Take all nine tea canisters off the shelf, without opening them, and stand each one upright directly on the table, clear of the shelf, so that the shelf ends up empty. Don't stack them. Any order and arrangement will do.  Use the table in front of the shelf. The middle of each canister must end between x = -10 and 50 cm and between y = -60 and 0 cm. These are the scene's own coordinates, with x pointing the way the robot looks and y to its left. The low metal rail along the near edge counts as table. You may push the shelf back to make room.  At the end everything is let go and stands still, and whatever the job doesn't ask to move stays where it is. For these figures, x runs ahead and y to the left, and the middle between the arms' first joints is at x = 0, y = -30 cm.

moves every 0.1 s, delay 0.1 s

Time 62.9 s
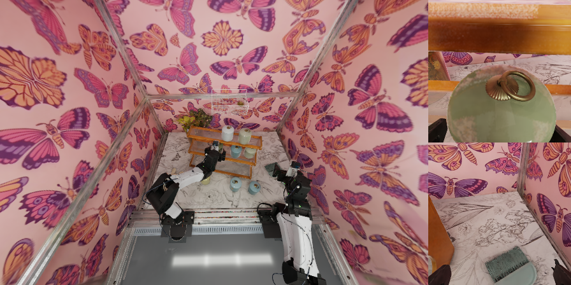C551 R606668338519526595598500480094 L503674378520529593598501478093

L506497510
L505497509
L503498505501501499466
L502499502500501499466
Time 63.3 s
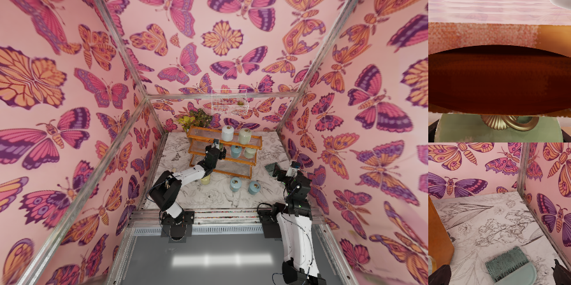C551 R606668338519526595598500480094 L504673381521529593597501478086

L502500501500501500482
L501500501500500500485
L501500501500500500485
L501500501500500500485
L501492500502500499490
L501484499503500499490
L501484499503500499490
L500485499503500499490
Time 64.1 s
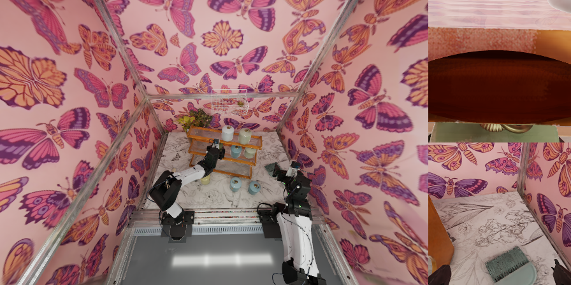C551 R606668338519526595598500480094 L505673381521529593597501477076

L500485499503500498490
L500485499503500498490
L501485498503500498490
L500485498503500498490
L500486498503500498490
L500486498503500498490
L500486498503500498490
L500486498504500498490
L500486498503500498490
L500486499503500498490
L500486499503500498490
L500477497504500498490
L500468495505500498490
L499468487505500497490
